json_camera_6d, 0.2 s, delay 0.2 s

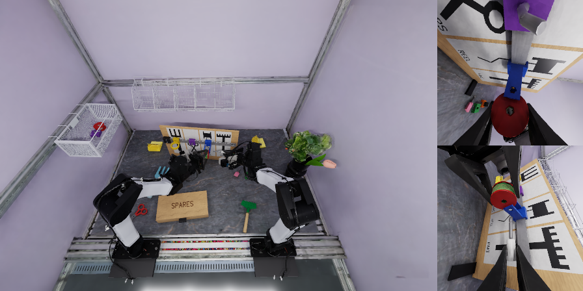R 34 38 887, -75 -27 60, 5 -93 -35, 13. L -66 49 882, 60 -52 61, 1 -76 -65, 48. Camera 886, -1 -63 -77
{"right": {"position": [0.034, 0.038, 0.887], "rotation": [-0.656, 0.235, -0.717, 0.051, -0.934, -0.354], "gripper": 0.013}, "left": {"position": [-0.066, 0.049, 0.882], "rotation": [-0.799, -0.396, 0.452, 0.008, -0.760, -0.650], "gripper": 0.048}}

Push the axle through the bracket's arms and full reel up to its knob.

{"right": {"position": [0.034, 0.038, 0.887], "rotation": [-0.656, 0.235, -0.717, 0.051, -0.934, -0.352], "gripper": 0.006}, "left": {"position": [-0.064, 0.036, 0.892], "rotation": [-0.798, -0.400, 0.450, 0.011, -0.758, -0.653], "gripper": 0.041}}
